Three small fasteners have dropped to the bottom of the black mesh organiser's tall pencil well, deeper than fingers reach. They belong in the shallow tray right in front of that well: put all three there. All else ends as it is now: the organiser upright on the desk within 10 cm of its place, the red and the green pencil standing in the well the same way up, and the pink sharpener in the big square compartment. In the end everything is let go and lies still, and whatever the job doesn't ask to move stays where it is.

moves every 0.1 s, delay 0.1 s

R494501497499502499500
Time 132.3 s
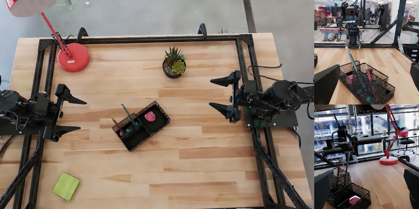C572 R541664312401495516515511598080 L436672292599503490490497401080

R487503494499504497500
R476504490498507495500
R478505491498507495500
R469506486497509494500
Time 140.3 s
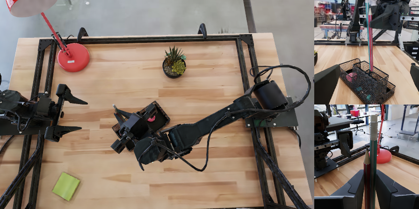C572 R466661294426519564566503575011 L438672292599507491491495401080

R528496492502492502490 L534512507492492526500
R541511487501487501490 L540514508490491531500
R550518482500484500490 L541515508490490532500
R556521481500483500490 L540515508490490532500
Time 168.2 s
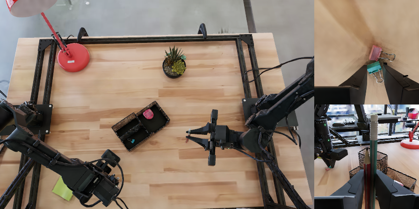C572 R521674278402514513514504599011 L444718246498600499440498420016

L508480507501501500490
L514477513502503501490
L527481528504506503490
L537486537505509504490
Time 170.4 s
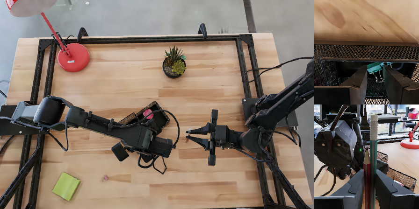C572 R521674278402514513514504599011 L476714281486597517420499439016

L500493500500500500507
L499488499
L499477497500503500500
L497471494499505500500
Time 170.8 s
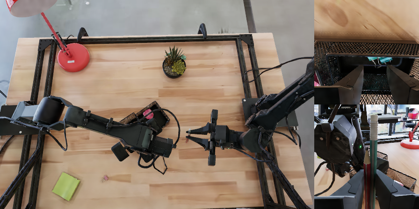C572 R521674278402514513514504599011 L476711280486598517420499440025

L490479485498516501500
L483489479497526501500
L478497473496533501500
L478497472495535500500
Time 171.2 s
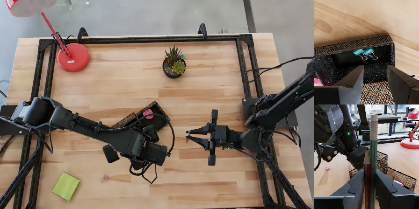C572 R521674278402514513514504599011 L471703274489598517407496462025

L477498472496535501500
L477497472496535501500
L477498471495536501500
L477498470495536500500
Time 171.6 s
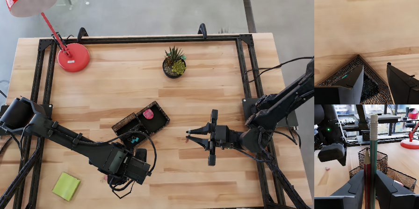C572 R521674278402514513514504599011 L463702264495599514401493511025

L477498471495535500500
L476498471496535501500
L477497472496534501500
L477498473496534501500
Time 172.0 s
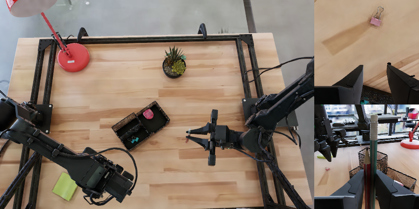C572 R521674278402514513514504599011 L454702252499600508418495557025

L483499479496526500500
L489499486497518500500
L495499494499507500500
L498499498
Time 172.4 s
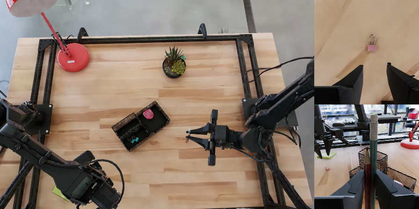C572 R521674278402514513514504599011 L449701245500600503440498580025

hold
hold
hold
hold
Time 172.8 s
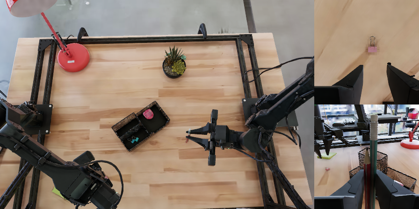C572 R521674278402514513514504599011 L449701245500600503441498580025

L500506500
L500511499500498500500
L499524498500495501500
L499533498500492501500
L499532499500494500500
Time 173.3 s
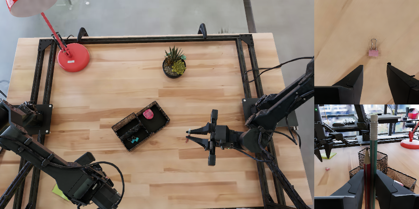C572 R521674278402514513514504599011 L449707245500600503437498578025

L499527499
L499519500
L500513501
L500506501
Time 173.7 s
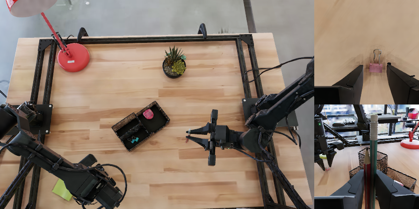C572 R521674278402514513514504599011 L448717244500600502434498575025

L499503500
hold
hold
hold
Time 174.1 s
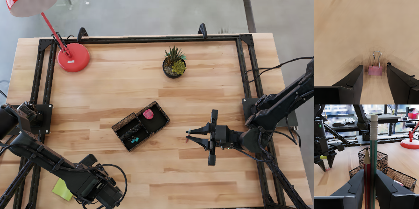C572 R521674278402514513514504599011 L448718245500600502434498575025

hold
L500500500500500501475
L500500499500500500475
L500500500500500500486
L500500500500500500486
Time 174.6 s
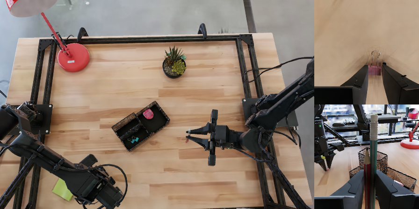C572 R521674278402514513514504599011 L448718244500600502434498575014

L500500500501500501486
hold
hold
hold
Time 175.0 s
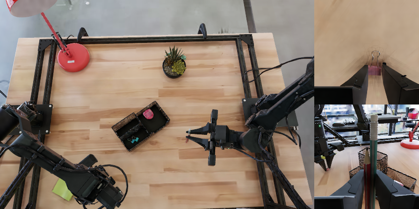C572 R521674278402514513514504599011 L448718244499600503434497575014

hold
L500493501
L501486501
L507474508499492498490
L513465514499484497490
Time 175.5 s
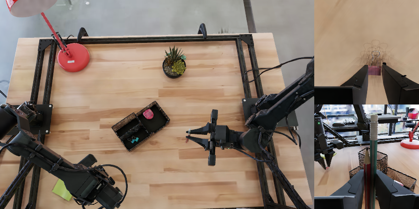C572 R521674278402514513514504599011 L449714245499600503433498574014

L522460524499472496490
L526460531500466495490
L528461535500463495490
L529462535499463495490
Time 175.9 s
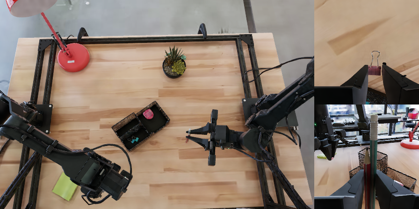C572 R521674278402514513514504599011 L457700255504600504410502543014

L529462534499463495490
L528463534500463495490
L527477533501464498490
L526491532502466500490
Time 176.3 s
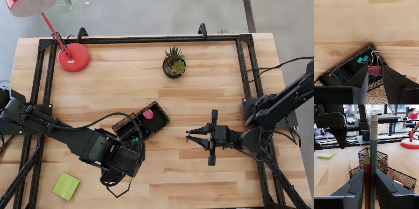C572 R521674278402514513514504599011 L467685268509599508401510494014

L523515529503469505490
L520533527504471509490
L517548523504475511490
L516554521505478511490
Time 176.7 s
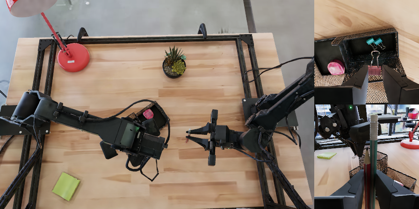C572 R521674278402514513514504599011 L476693279496599516412504453014

L509549513503487507490
L504542506501494503490
L500529502
L500520501
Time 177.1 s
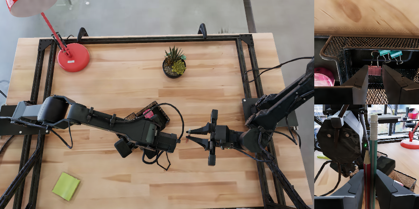C572 R521674278402514513514504599011 L479711283485597517420499439014

L500509501
L500503500
hold
hold
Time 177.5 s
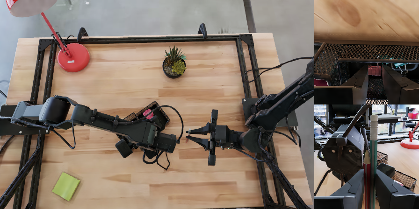C572 R521674278402514513514504599011 L478715284485597518421498439014

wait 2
L501499500500500499514
L500500499500501500511
L500493499500501500509
L500487500
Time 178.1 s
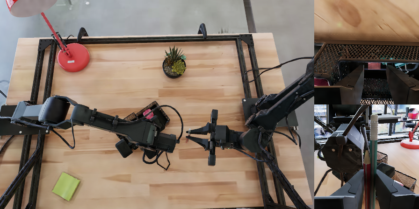C572 R521674278402514513514504599011 L479715284485597517420499439024

L498477497
L495468495
R495497502500501500490 L483467487500500498500
R490496504500503500490 L472472482499499497500
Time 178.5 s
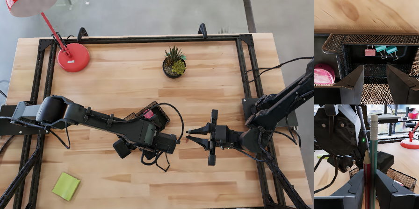C572 R521673279402514514514504599011 L477705282485597518420499440024

R477492507500507500490 L462473476499500496500
R467489510500510500490 L457470473499500495500
R455483515500514500490 L452469478499500495500
R449482517500516500490 L450470484499500495500
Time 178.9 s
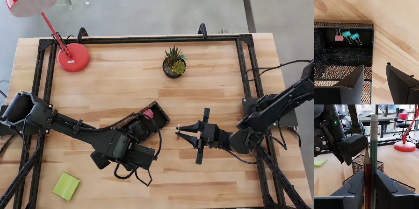C572 R510670281404514524525504597011 L462693272491598517420503440024

R446480518500517500490 L449473503499500495509
R446481518500517500490 L449475516499500494509
R446481518500517500490 L455481533499499494514
R446482518500517500490 L460485541499500494509
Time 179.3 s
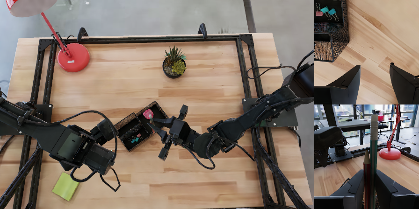C572 R489663288412514546547503588011 L442681273499599516421509440034

R453484515500515500490 L466490543499500496512
R459485513500513500490 L471492538499501496507
R472490509500508500490 L481495526500500497506
R483494505500505500490 L488497516
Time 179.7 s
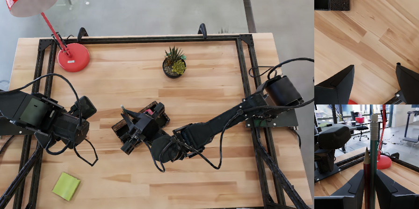C572 R470657293423514562563503577011 L429677288505599514421513440047

R493499502 L495499507
R497499500 L498500503
hold
hold
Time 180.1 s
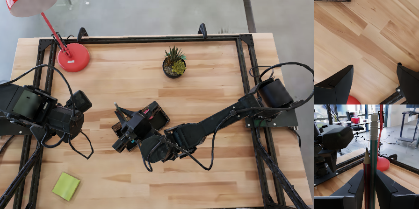C572 R467656294425514565566503575011 L426676291506599514422514439048

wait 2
R500507500499500499490
R499514501498500498490
R497529502495500497490
R496541503493500496490
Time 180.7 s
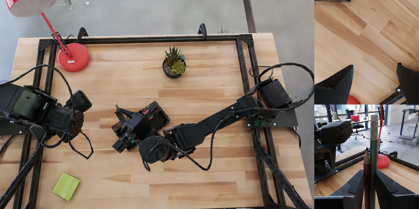C572 R467660294426517565566503575011 L426676291506599514422514439048

R496549503492500495490
R495550503492499494490
R496540502493499496490
R497532503495500496490
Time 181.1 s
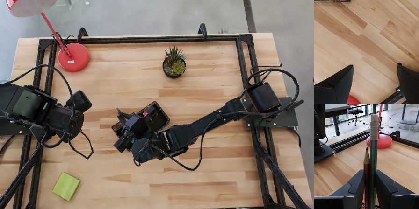C572 R465678296427529562566506575011 L426676291506599514422514439048

R498522501497500498490
R499518501498500498490
R499509501
R499503500
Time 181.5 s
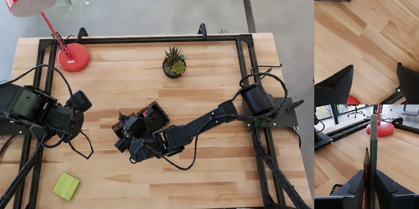C572 R465687296428534561567507574011 L426676291506599514422514439048

hold
hold
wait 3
R500499499500500500525
R501500500500500500525
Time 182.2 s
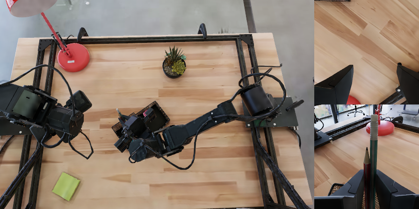C572 R465687296428534561567507574013 L426676291506599514422514439048

R501500500500500500520
hold
R504498497
R508497493
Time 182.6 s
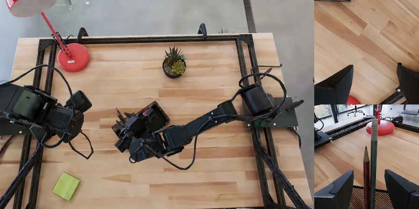C572 R465687296429535561567507574035 L426676291506599514422514439048

R517492483499501499500
R524488476498502499500
R527484467493505495516
R527483462490509491516
